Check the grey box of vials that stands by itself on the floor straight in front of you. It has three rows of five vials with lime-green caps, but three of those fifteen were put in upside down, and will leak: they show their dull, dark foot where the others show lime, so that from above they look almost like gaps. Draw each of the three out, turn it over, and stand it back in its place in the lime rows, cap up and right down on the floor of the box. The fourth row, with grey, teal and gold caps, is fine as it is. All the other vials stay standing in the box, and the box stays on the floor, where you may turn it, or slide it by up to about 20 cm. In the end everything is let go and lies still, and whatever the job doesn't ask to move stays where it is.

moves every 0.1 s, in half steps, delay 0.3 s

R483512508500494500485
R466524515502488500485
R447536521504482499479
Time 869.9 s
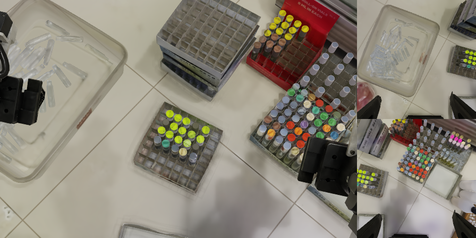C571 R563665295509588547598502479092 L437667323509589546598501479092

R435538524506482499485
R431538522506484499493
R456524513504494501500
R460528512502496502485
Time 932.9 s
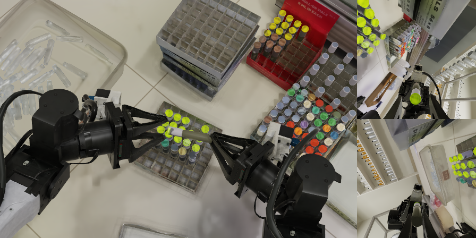C571 R517690311429520568492593465013 L497690315592529527512414550035

L502510502
L498508502
L498508500
L500508500
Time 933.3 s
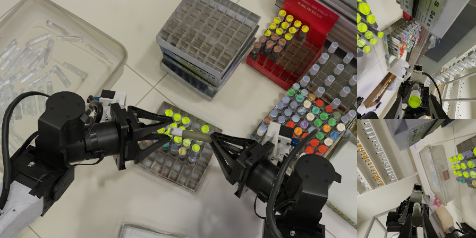C571 R517690311429520568492593465013 L499689314592529527512414550035

L500510498
L497512496
L497512496
L497512496
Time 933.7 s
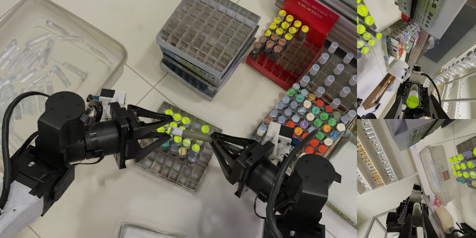C571 R517690311429520568492593465013 L499689315592528528511414549035

L497508496
L498506498
hold
hold
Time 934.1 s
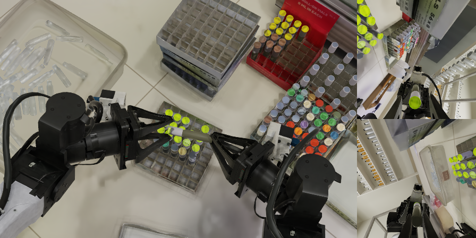C571 R517690311429520568492593465013 L499690315592529528511414550035

hold
hold
L500498500502500500464
L500498500502500500464
L500500498500500500488
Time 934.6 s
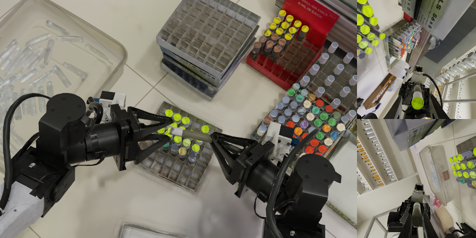C571 R517690311429520568492593465013 L499690314592529528512414550035

L500500498500500500488
L500500500500500500488
R500500500502500500525
R500500500502500500525
R500500500502500500517
hold
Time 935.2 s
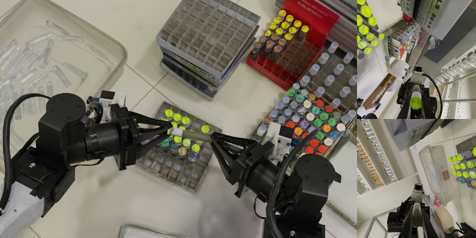C571 R517690311429520568492593465015 L499690315592529528511414550013

hold
hold
R516504497498506500500
R529504494498514500500
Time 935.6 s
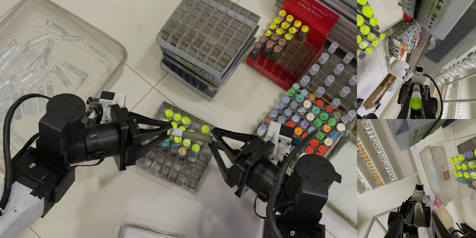C571 R517690311429519568492594465035 L499691314592529528512414550013

R556504493498522500500 L502498502504500509490
R576510490496526503500 L503498505506498519490
R586522490493528504500 L509488512515498532490
R582526489491526504500 L514466528528498537490
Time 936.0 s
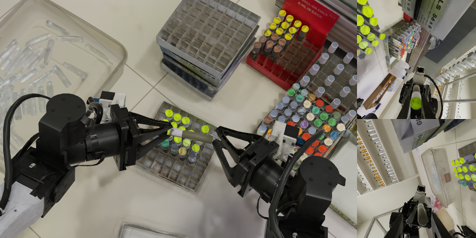C571 R520688312432518571492594468035 L499691314591530528512415551013

R576526490493524504500 L518466537533498542490
R576522492495522503500 L517478543532496545490
R576522494496522503500 L515486544532496546490
R577520498496522503500 L516488546531494549490
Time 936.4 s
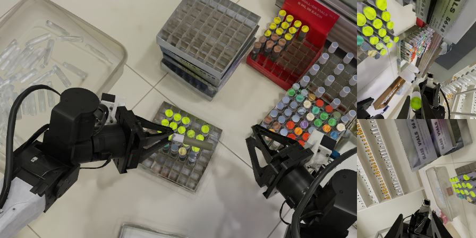C571 R536687312447518583485594470035 L500693313585546527527419552013

R547516499498512502500 L510484539525494534490
R533512499498510502500 L508486539525494534490
R531508500498512500500 L507492535523494540490
R524510499496510503500 L514494538524496546490
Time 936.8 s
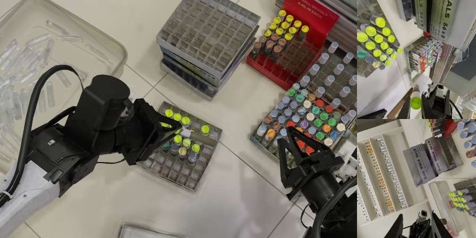C571 R550689312461519590480594472035 L503694317571563531547424545013

R516510499496506503500 L515492542526496548490
R508510500 L511494543529494549490
R508510498 L510496541529494549490
R506510499 L508498539529494549490
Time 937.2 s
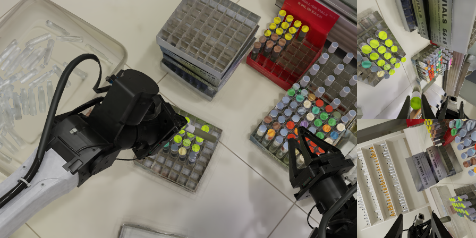C571 R554689312465519592479594473035 L505696320554576536565435540013

R506508499 L506498538526492548490
R504508499 L501492533524494536490
R502506500 L500490531523494532490
R500504500 L499492527521494534490
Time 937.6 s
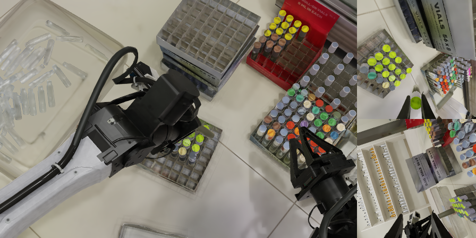C571 R555689312466519592478594473035 L508699322533584543580451535013

L505492524519496533490
L504494522520496537490
L502492522521494543490
L504490520523494540490
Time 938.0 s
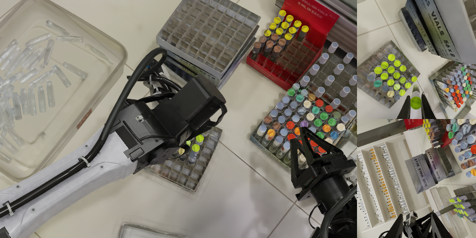C571 R555690312466519592478594472035 L508700324520585548586462533013

L504490522524494536490
L500486520519494525490
L500480520517494513490
L499480516513496505490
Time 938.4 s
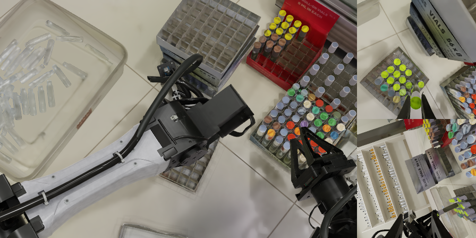C571 R555690313466519592478593472035 L508703324501585552593480531013

L502482512511496502490
L504484509508498500490
L504484509506498501490
L504488507
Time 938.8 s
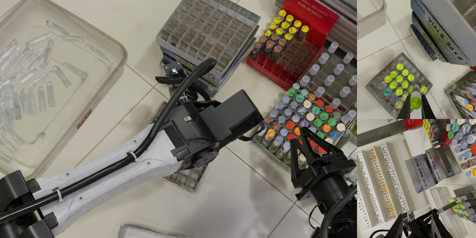C571 R555690313466519592478593472035 L508703326494583556594485531013

L503494504
hold
hold
hold
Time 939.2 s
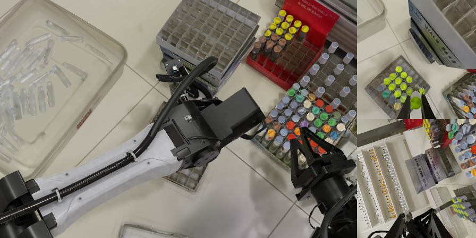C571 R555690313466519592478593472035 L508700327494581558594484531013

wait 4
L500504500
L500510502498500502490
L503524504497500505490
L505534503495500507490
L505542505496500509490
L505542505496500509490
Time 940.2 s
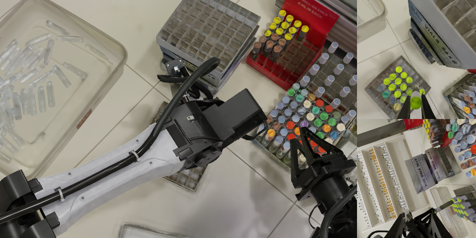C571 R555690312466519592478593472035 L508701327493581558594485532013

L507536505497500507490
L507530505497500505490
L507518505
L507514505
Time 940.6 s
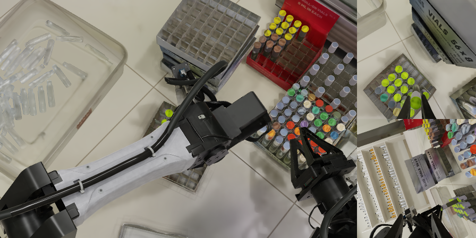C571 R555690312466519592478593472035 L509708327488582555594492532013

L507512505500500500490
L505516505
L505520503
L505520503498500502490
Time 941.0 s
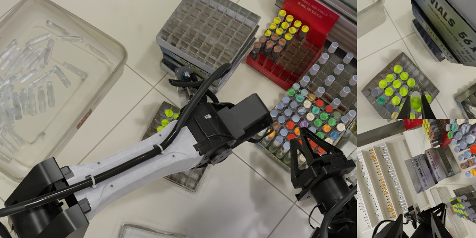C571 R555690312466519592478593472035 L509712328486583554595495532013

L505516503
L502512502
L502504502
hold
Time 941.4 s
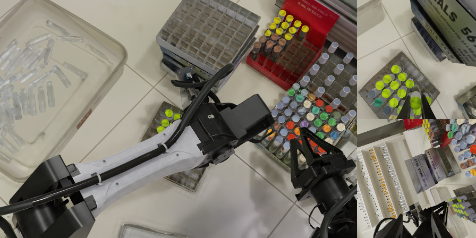C571 R555690312466519592478593472035 L510714328485583553595496532013

hold
L503500504503496495490
L505500503503492493490
L505512503501494496490
L505522503
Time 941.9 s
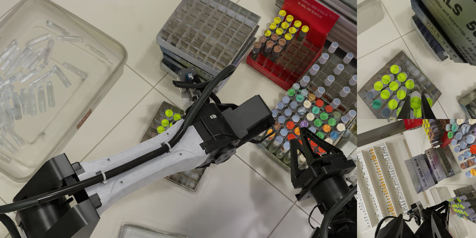C571 R555690312466519592478593472035 L510715328484583553595497532013

L505526503498498502490
L500528500
L500528500497500505490
L500534500495500507490
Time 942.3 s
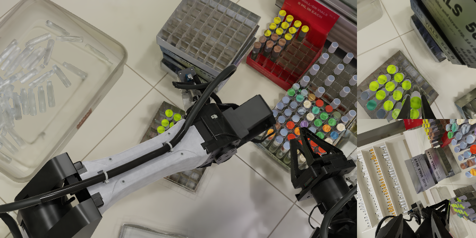C571 R555690312466519592478593472035 L511716329485583554594495535013

L500538500495500507490
L500544500493500506490
L500548500493500506490
L498548498491500506490
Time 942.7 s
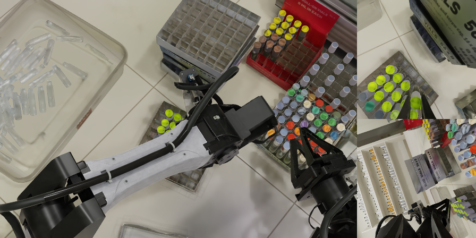C571 R555690312466519592478593472035 L511716329484582555594496534013

L498548498491500506490
L498548498491500506490
L495548497489500504490
L495548497489500504490
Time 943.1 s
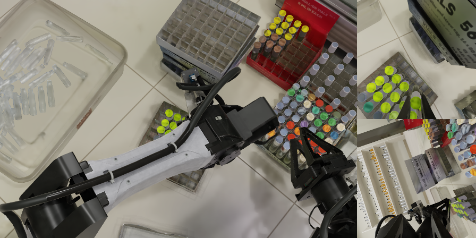C571 R555690312466519592478593472035 L512716329484582556594495534013

L495548495489500504490
L497548495489500504490
L497548495489500504490
L495548497489500504490
L495548495489500504490
L495548495489500504490
L495548495489500504490
L495548495489500504490
L500500500500500500490
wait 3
L498498498
L497494496
L493480493498500498490
L489466488499500496490
L487442488502500489490
L489418488507500482490
L487400488510502478490
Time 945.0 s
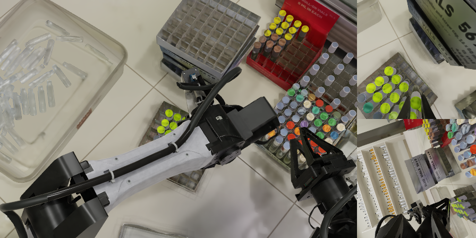C571 R555690312466519592478593472035 L511716329483581556594496534013

L487400488510502478490
L488432490505502485490
L492462491502502491490
L494480493
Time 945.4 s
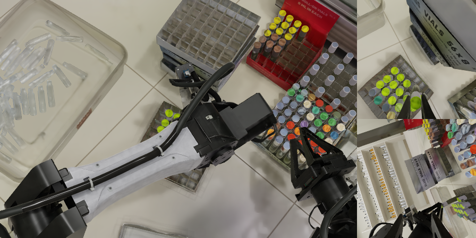C571 R555690312466519592478593472035 L510705328490580559593487534013

L493484493
L493484493
L494484493
L493486493
